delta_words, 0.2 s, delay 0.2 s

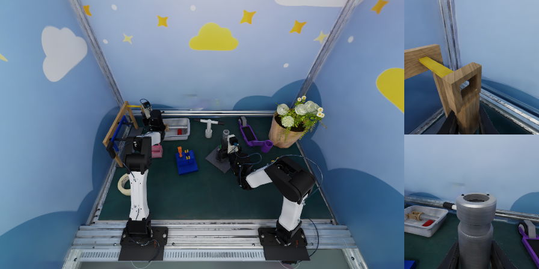R 126 685 552, -28 -9 96, 96 -2 28, 31. L -348 688 766, -66 4 75, 75 1 66, 24. Camera 870, 0 76 65, 100 0 0

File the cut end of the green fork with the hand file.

R right 0 close 7 L right 7 up 24 near 1 tipright 1 close 24
